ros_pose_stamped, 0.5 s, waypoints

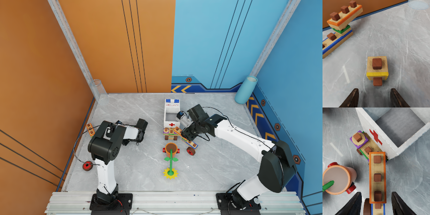R 307 -71 141, 35 34 -87, 73 -68 2, 45. L 362 325 22, 39 75 -53, 86 -50 -7, 47. Camera -135 58 871, 65 1 -76, 0 -100 -1
right_pose: {position: {x: 0.3070, y: -0.0706, z: 0.1409}, orientation: {x: -0.886, y: -0.388, z: -0.235, w: 0.091}}
right_gripper: {position: 0.0448}
left_pose: {position: {x: 0.3623, y: 0.3251, z: 0.0221}, orientation: {x: -0.768, y: -0.420, z: -0.402, w: 0.267}}
left_gripper: {position: 0.0472}

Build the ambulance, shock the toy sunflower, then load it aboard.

right_pose: {position: {x: 0.3068, y: -0.0707, z: 0.1408}, orientation: {x: -0.886, y: -0.389, z: -0.235, w: 0.091}}
right_gripper: {position: 0.0456}
left_pose: {position: {x: 0.3486, y: 0.3223, z: 0.0761}, orientation: {x: -0.799, y: -0.383, z: -0.357, w: 0.296}}
left_gripper: {position: 0.0753}
